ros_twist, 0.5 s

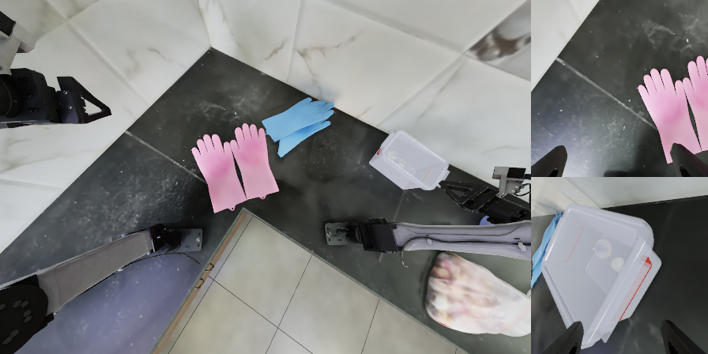R 139 -607 97, 74 33 -59, -12 -79 -59, 70. L 272 357 318, 47 0 -88, 3 -100 2, 92. Camera 55 5 566, 28 -3 -96, -4 -100 2

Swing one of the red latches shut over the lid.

right_twist: {linear: {x: 0.009, y: 0.010, z: -0.013}, angular: {x: 0.45, y: -0.23, z: -0.48}}
right_gripper: {position: 0.070}
left_twist: {linear: {x: 0.000, y: 0.000, z: 0.000}, angular: {x: 0.00, y: 0.00, z: 0.00}}
left_gripper: {position: 0.092}
